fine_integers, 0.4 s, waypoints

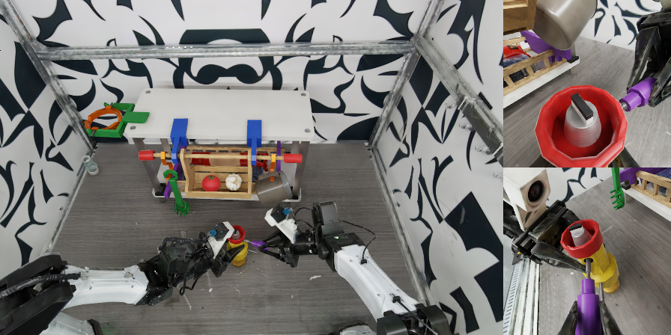R 227 -113 155, 14 89 -42, 89 -30 -34, 20. L 248 -37 136, 58 -76 -30, -79 -61 -1, 40. Camera -110 -83 889, 63 0 -77, -1 -100 -1
22708,-11335,15485,-18390,-10432,-8413,1955,24832,-3677,13560,19554,-9758,14415,4014

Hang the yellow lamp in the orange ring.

23147,-10377,15484,-18331,-10366,-8536,16,24832,-3977,13552,19496,-9790,14402,0
